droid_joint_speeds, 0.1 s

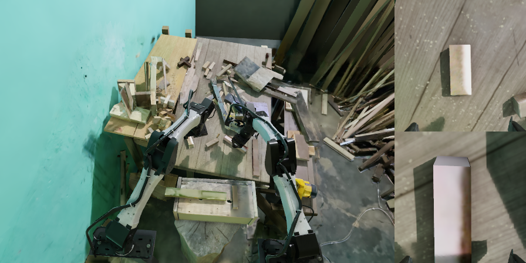R joints 13 167 143 -58 -12 -43, 538 -140 38, 10 24 -97, 84 -53 -5, 71. L joints -26 156 141 -68 -13 -45, 502 94 122, 21 15 -97, 35 -93 -7, 66. Camera -125 42 1076, 56 3 -83, 7 -100 1

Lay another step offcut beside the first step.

[0.01, 0.10, 0.07, 0.02, 0.00, 0.01, 0.22, 0.00, 0.00, 0.00, 0.00, 0.00, 0.00, 0.27]
